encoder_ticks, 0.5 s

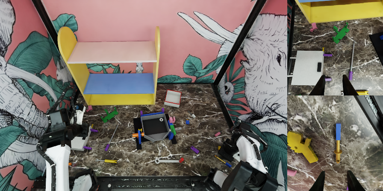R joints -34 65 39 -61 -1 99, 137 -395 66, 2 -2 -100, -74 67 -3, 35. L joints 19 50 55 -58 15 20, 238 335 222, 64 -6 -76, -10 -99 0, 28. Camera -112 36 878, 64 0 -77, -1 -100 0
1658,2782,2489,1353,2039,3171,35,2263,2618,2678,1393,2222,2273,28

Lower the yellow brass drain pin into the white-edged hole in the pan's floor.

1656,2796,2478,1362,2035,3170,36,2263,2618,2678,1393,2222,2273,27
